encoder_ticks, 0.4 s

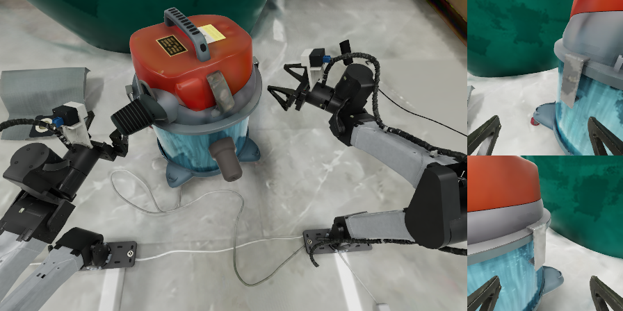R joints 8 80 49 29 -46 -3, 385 -174 298, 59 81 -2, 81 -59 2, 93. L joints -19 31 26 3 -1 0, 272 261 281, 95 -30 -5, -30 -95 0, 93. Camera -83 -1 727, 48 -7 -87, -7 -100 4
2138,2957,2601,2380,1527,2015,93,1836,2401,2339,2081,2038,2050,93

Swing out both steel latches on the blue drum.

2141,3009,2627,2413,1529,2043,93,1802,2418,2342,2118,2011,2047,93
